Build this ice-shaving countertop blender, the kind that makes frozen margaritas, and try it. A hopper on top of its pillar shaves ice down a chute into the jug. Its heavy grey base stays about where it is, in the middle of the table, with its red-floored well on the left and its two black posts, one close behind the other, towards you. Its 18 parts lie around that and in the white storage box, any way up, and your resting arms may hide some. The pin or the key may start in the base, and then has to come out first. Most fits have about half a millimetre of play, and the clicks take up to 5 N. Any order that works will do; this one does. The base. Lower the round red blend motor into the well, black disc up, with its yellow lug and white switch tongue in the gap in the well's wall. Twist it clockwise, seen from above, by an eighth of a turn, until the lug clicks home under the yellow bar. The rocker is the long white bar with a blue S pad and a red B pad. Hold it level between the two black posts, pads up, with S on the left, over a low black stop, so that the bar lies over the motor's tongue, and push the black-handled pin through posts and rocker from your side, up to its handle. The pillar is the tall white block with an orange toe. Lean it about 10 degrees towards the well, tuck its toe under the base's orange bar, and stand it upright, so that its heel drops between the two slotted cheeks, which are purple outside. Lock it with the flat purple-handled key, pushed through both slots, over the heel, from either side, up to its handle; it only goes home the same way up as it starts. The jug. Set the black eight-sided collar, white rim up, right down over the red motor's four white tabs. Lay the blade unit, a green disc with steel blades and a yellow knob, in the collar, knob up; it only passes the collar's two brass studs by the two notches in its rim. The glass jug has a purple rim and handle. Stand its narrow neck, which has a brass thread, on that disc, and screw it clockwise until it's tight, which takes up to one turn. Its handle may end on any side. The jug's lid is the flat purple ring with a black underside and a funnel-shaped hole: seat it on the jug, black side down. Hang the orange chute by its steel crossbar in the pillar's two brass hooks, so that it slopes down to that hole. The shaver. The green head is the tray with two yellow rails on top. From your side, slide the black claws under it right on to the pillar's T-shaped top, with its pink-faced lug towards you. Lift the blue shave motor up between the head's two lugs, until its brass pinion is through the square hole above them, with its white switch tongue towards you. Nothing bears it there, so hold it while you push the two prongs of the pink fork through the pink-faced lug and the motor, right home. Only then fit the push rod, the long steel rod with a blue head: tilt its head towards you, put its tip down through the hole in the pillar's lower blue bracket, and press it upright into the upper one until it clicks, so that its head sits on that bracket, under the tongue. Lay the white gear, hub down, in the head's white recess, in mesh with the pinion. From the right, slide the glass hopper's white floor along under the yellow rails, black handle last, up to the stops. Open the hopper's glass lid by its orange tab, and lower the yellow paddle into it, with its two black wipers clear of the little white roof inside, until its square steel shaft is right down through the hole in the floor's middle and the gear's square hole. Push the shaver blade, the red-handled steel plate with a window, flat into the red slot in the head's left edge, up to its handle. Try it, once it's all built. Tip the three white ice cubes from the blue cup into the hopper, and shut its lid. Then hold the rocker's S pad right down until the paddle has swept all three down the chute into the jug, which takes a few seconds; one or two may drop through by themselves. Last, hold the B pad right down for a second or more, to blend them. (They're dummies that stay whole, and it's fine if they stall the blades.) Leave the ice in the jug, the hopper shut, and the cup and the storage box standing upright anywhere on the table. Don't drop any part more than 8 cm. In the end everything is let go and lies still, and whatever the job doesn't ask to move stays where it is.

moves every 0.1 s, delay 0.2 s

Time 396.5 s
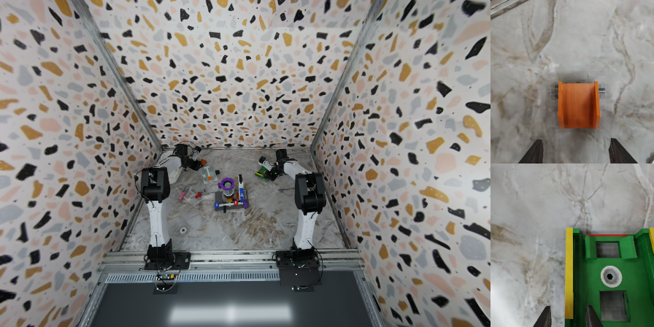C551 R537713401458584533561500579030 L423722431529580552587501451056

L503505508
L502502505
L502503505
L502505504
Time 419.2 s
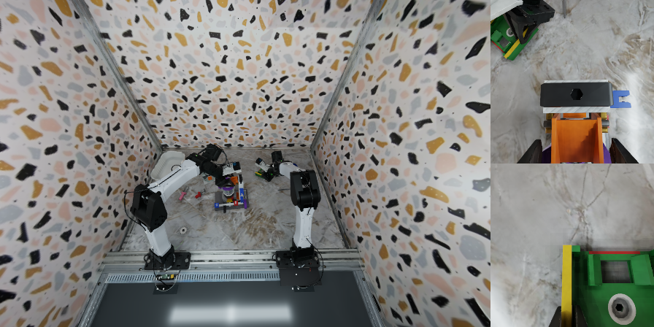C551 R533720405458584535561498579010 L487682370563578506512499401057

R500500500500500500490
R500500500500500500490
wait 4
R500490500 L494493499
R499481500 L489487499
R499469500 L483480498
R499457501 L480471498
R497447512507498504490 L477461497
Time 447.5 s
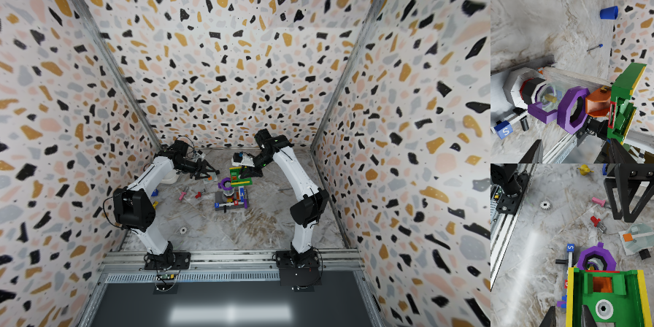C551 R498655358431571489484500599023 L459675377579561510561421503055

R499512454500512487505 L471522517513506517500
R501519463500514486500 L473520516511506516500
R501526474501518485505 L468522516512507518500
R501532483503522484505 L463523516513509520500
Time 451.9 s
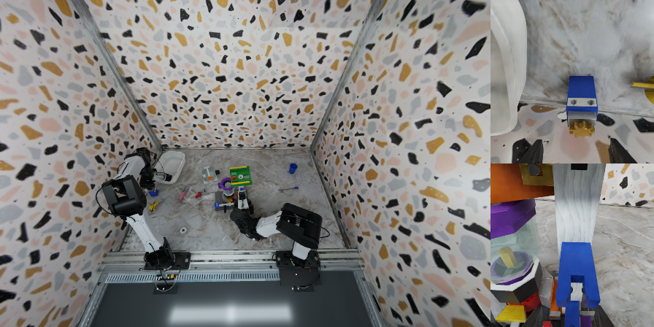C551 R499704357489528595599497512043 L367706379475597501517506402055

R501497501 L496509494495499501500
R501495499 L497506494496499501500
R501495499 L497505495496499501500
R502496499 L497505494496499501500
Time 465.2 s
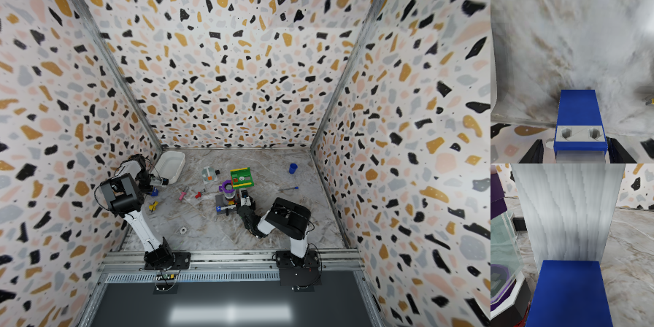C551 R500709363481524595598498520041 L361717377485599499519502402055

L504504498
L503504498
L503504498
L503504498
L503504498
L503504498
L503504498
L503503498
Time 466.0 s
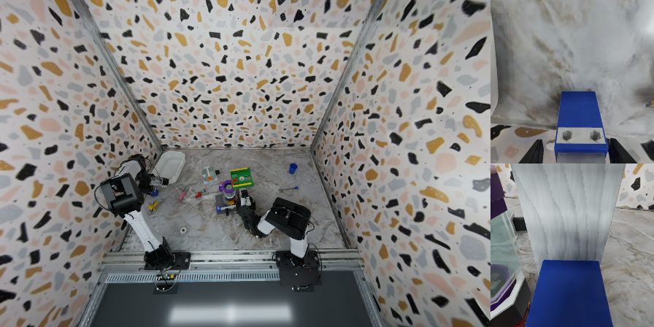C551 R500709363481524595598498520041 L362718377486599499519502402055

L502502499
hold
hold
L500500500500501501460
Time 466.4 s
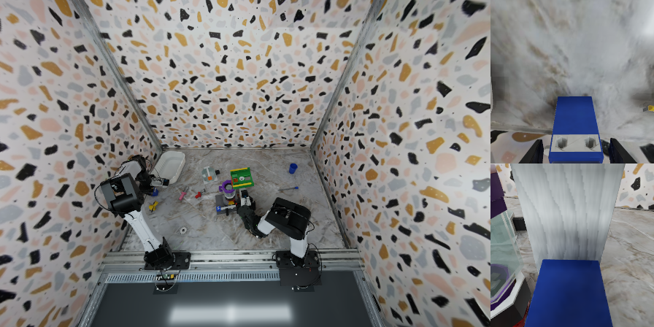C551 R500709363481524595598498520041 L362719377488599498518501402055

L500500500500501501460
L500499500500501500464
L500499500500500500469
L500499500500500500469
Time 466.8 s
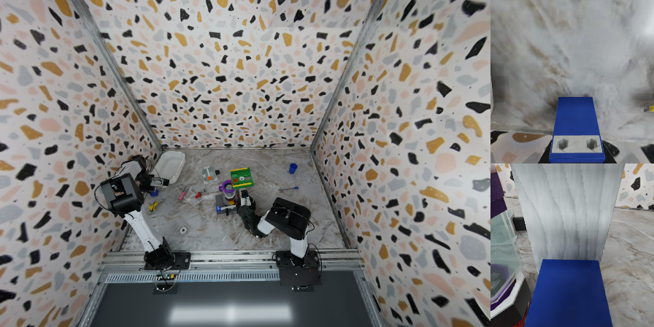C551 R500709363481524595598498520041 L362719377488599499518501402032

L500499500500500501469
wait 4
R501498492 L500491500
R503495484 L500483500
R504492477 L503475498
R505486476 L506467496
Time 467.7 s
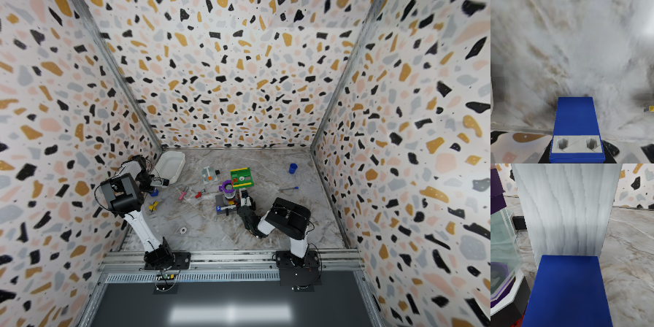C551 R501710362481525595598497521041 L362719377488599498518501402032

R507484477502502503500 L511460494
R510487478502503502500 L517453492503500502490
R513490479501503502500 L526446496505497502490
R514490480501503502500 L532446499506493503490
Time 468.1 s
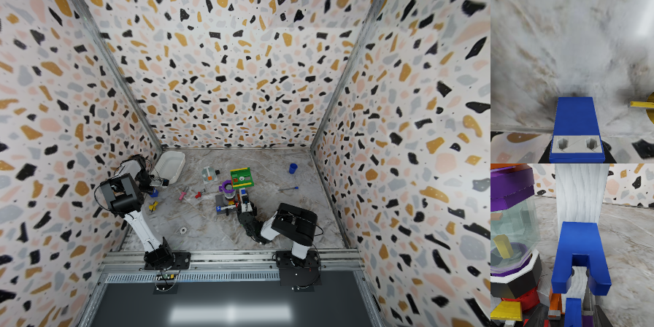C551 R501708354479525594597497523041 L364716374489599495518497402032

R511491487501503502500 L526459499505493502490
R510492488501503501500 L528465504506489502490
R510494488 L530467508508485502490
R511494486 L535465511510483502490
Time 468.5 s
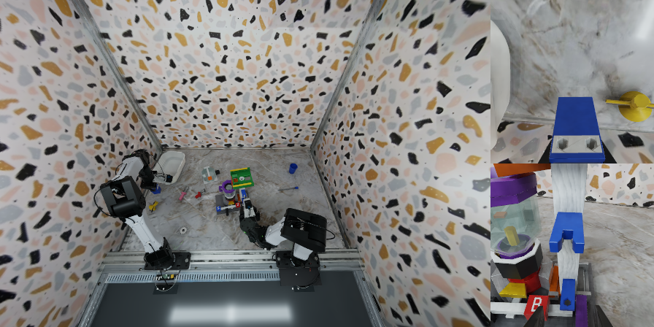C551 R504706348479525595597497522041 L373706374488599497520500402032

R511493486 L539461512512481501490
R512493485 L539460510513479501490
R512494486 L537461509513479500490
R513494486 L539461508513479499490
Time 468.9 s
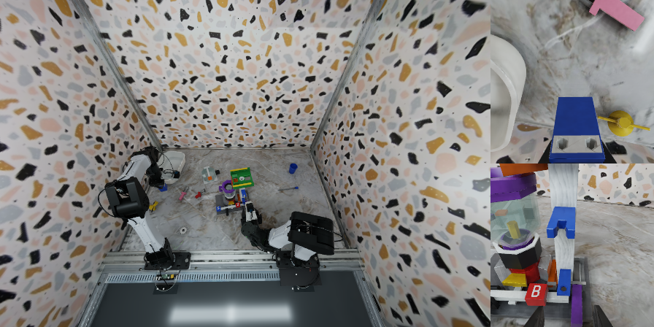C551 R507705343479525595597497522041 L384702376488599500532504405032

R513495486 L540462506513478498490
R513495486 L538462505513479497490
R514496484 L539462503513478496490
R516496483501503500500 L540461501513478496490
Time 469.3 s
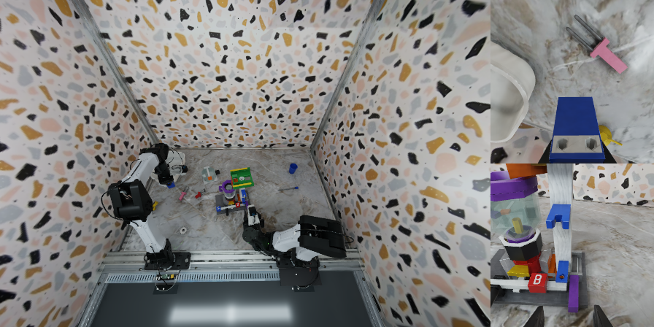C551 R509704338478524595597498523041 L397696378487599505547510412032

R516497484501503500500 L538462500513479496490
R519497482501504499500 L540462498513479495490
R521497479501504498500 L540462496513478494490
R521496479502504498500 L537463496513479493490
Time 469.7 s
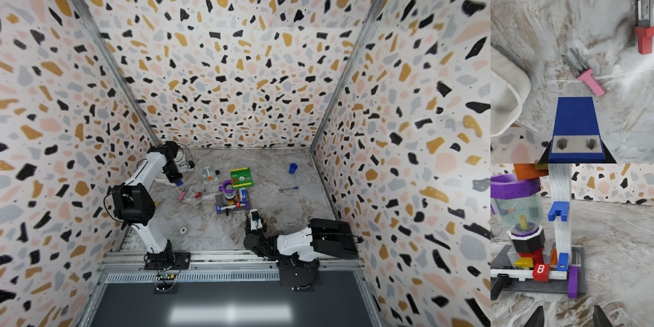C551 R511703332477524594597500524041 L409691377489599509561514422032

R522492482500506498500 L538462494513478492490
R524489485499508498500 L538462492513477491490
R525488488498508498500 L535463493512479492490
R531489498495510496500 L536463490512479491490
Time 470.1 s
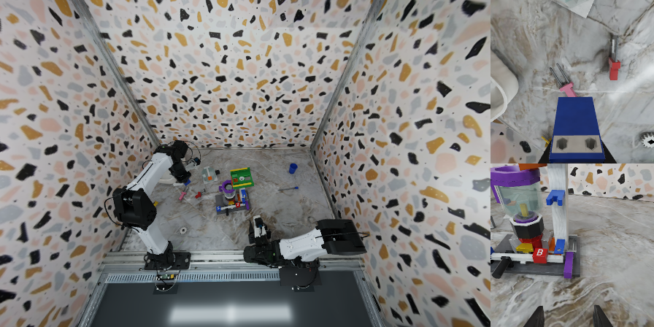C551 R515703325477526594597499524041 L421686375491599513574515435032

R534490507491511494500 L536463488511478490490
R530489510490510494500 L532465487511480490490
R528488508486510495500 L533464485511479489490
R528490506484509494500 L533463483511478488490
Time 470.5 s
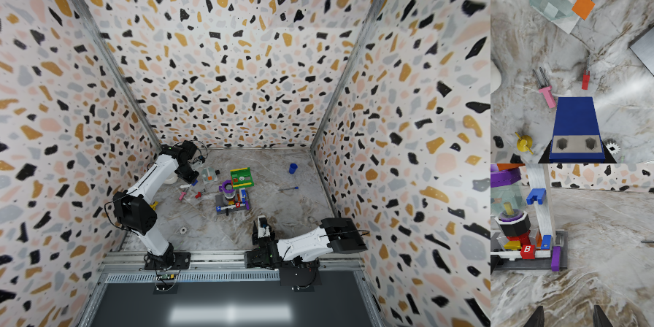C551 R521700324486533593599500515041 L433682370495599516585513449032

R525492504484508494500 L530465484510480489490
R529491500483507495506 L530465482509479488490
R532491497481506495506 L529464480509478487490
R530491496483505495500 L525466482508480487490
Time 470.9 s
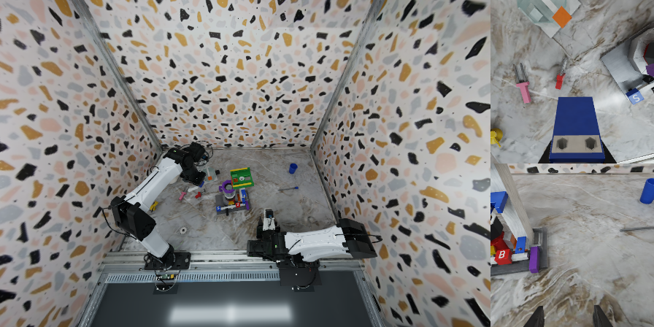C551 R528697326496546589600502503042 L443677364499598520593508464032

R522496494482505496500 L526465479508480486490
R514503492480505495500 L526465476507479485490
R508505492482504496500 L523467479507481487490
R504505491481505498500 L522466476506480486490
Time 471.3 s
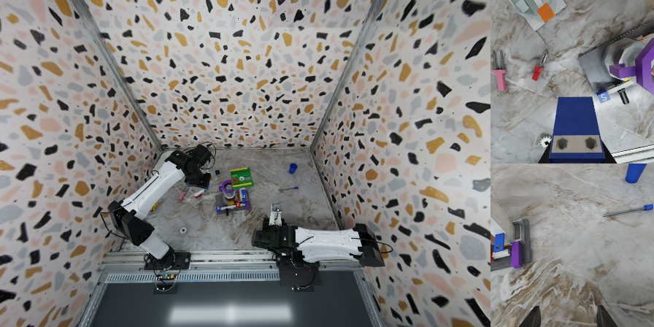C551 R535695326502560580600504495047 L452673357504598522598500479032

R502505490480505500500 L522466474505478484490
R502502492483505501500 L518469477505481486490
R500501491484504502500 L523472477504482486490
R500500490484504503500 L528476479503482486490
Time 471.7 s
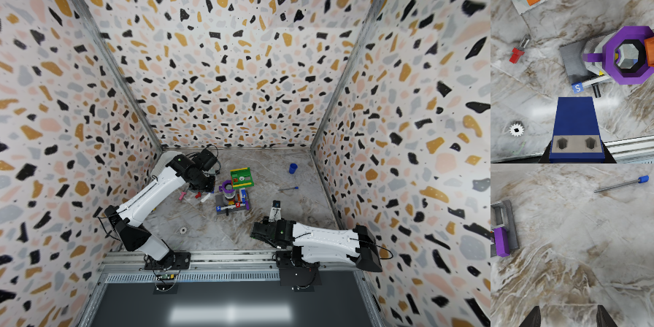C551 R535697325508573568599501486047 L460668349510597523599491495032

R499499490483505504500 L535478477503482486490
R499498492487503502500 L525480486504486488490
R499498491487503502500 L524481487503485488490
R498497491486503503500 L527482485503484488490
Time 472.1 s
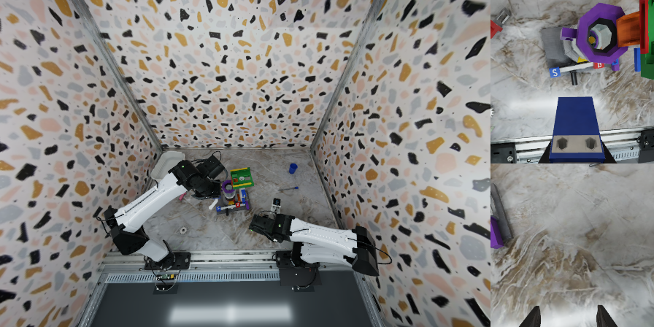C551 R535699324510582556598503479047 L469666340515596523598483507032

R498496491485505505500 L534481479502484486490
R498495492488503503500 L528482486503487488490
R497495491487503504500 L525484488502485488490
R496495491485504505500 L527485484501484488490
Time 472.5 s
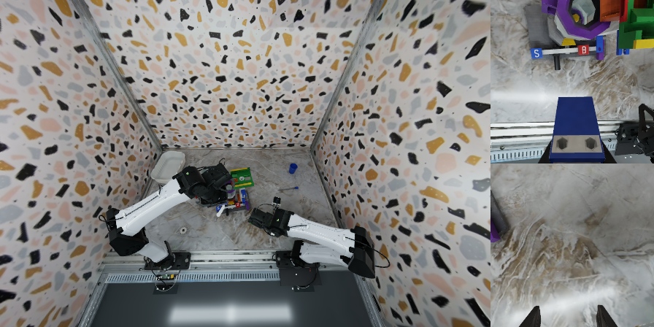C551 R534699322509589545596504472047 L477665331520596522596476517032

R496494491486505506500 L528485481501486488490
R493492490483506508500 L529489482501487488490
R491491489481507510500 L527493487501486489490
R488488491479509512500 L523503498502488491490
